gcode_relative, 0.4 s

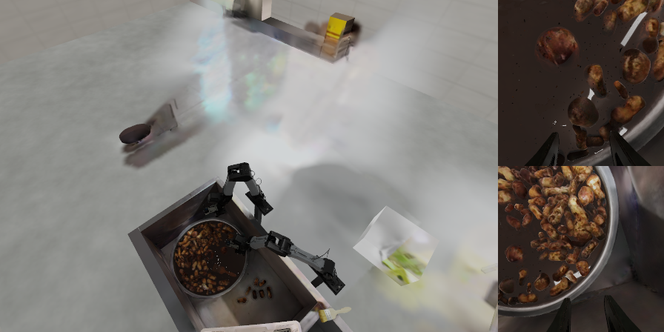R 272 -440 -72, 40 -9 -91, -22 -98 0, 34. L 267 -200 -222, 15 -39 -91, -73 -67 17, 50. Camera 532 257 1447, -37 -47 -80, -78 62 0

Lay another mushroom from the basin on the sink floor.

T1 G91 G1 X0.0 Y0.0 Z0.0 A0.0 B0.0 C0.0 S33.3
T2 G91 G1 X-0.2 Y0.4 Z-2.0 A0.1 B0.1 C0.0 S50.9
